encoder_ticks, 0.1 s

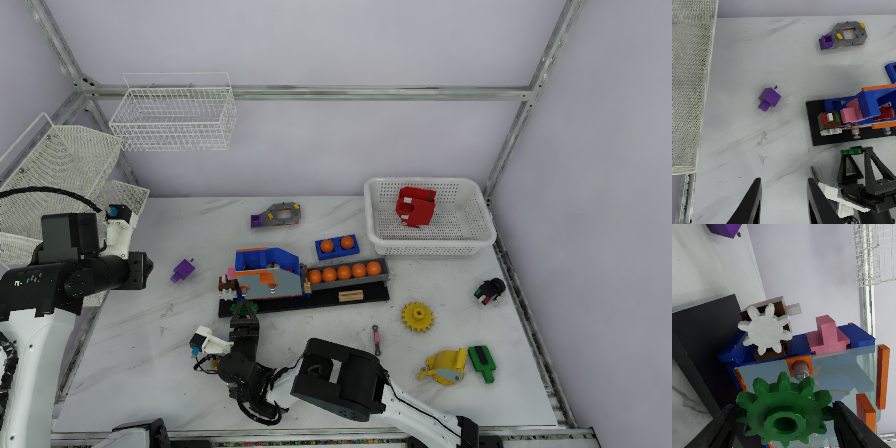R joints 74 142 78 61 66 -75, 296 165 74, 99 14 -2, 5 -21 98, 66. L joints 7 65 81 -66 5 6, 285 327 291, 64 -1 -77, -2 -100 0, 30. Camera -120 -41 891, 65 -2 -76, -2 -100 1
2890,3667,2935,2744,2794,1199,66,2132,2789,2966,1298,2105,2119,30

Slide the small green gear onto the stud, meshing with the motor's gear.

2889,3664,2949,2772,2805,1209,26,2132,2789,2966,1219,2098,2113,31
